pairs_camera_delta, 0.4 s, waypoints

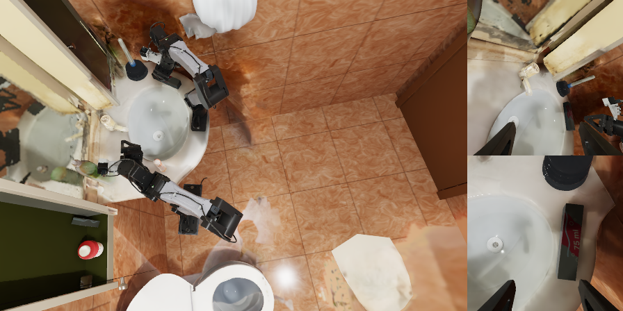R -318 -373 1125, -42 17 89, 34 -88 32, 65. L -411 -19 925, -63 -59 51, 29 -79 -54, 68. Camera 1058, 0 -35 -94

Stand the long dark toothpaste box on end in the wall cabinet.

R: position x=+21 y=-11 z=+71 rotation rx=+0.8 ry=-0.7 rz=+6.4 grip=-1 | L: position x=+10 y=-13 z=-10 rotation rx=+2.9 ry=+4.5 rz=-0.3 grip=-2
